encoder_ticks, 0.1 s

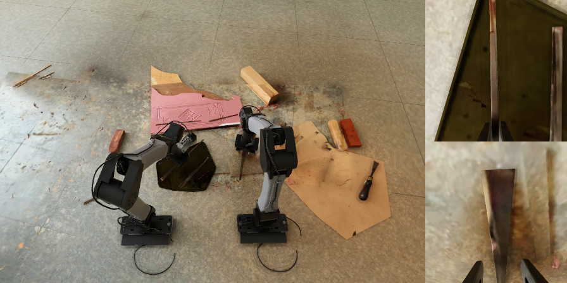R joints 7 109 69 -50 1 19, 328 -189 23, 0 -1 -100, -22 -98 1, 40. L joints -22 87 47 -31 7 20, 281 101 49, 24 -21 -95, -68 -73 -1, 9. Camera -188 -6 980, 51 -3 -86, -2 -100 2
2125,3284,2834,1479,2060,2269,40,1800,3043,2587,1692,2128,2275,9

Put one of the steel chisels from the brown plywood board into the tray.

2124,3292,2806,1513,2057,2273,40,1798,3089,2550,1758,2129,2266,0
